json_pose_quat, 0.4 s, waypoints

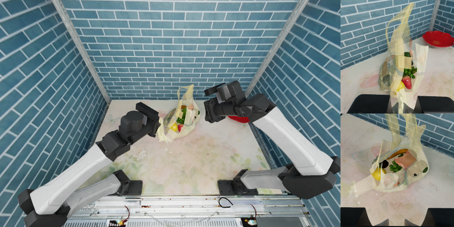R 254 -134 292, 59 32 -74, 48 -88 0, 26. L 230 116 269, 76 -55 -36, -59 -81 -1, 6. Camera -125 66 787, 64 -1 -77, 0 -100 1
{"right": {"position": [0.254, -0.134, 0.292], "rotation": [0.088, -0.905, -0.229, -0.348], "gripper": 0.026}, "left": {"position": [0.230, 0.116, 0.269], "rotation": [0.172, 0.782, -0.258, 0.541], "gripper": 0.006}}

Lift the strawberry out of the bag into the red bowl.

{"right": {"position": [0.313, -0.092, 0.300], "rotation": [0.078, -0.915, -0.197, -0.343], "gripper": 0.017}, "left": {"gripper": 0.000}}
